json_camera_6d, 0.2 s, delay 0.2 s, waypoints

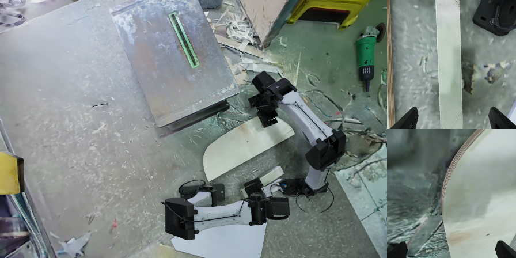R 282 -57 1008, -7 33 94, 40 87 -28, 94. L 271 250 950, 30 -6 95, 49 87 -10, 78. Camera 1072, 0 -10 -100
{"right": {"position": [0.282, -0.057, 1.008], "rotation": [0.912, -0.361, 0.195, 0.404, 0.872, -0.276], "gripper": 0.094}, "left": {"position": [0.271, 0.250, 0.950], "rotation": [0.817, -0.496, -0.292, 0.489, 0.866, -0.104], "gripper": 0.078}}

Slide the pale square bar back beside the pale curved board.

{"right": {"position": [0.292, -0.038, 1.009], "rotation": [0.920, -0.354, 0.171, 0.392, 0.844, -0.366], "gripper": 0.094}, "left": {"position": [0.274, 0.245, 0.948], "rotation": [0.806, -0.505, -0.308, 0.504, 0.859, -0.088], "gripper": 0.076}}
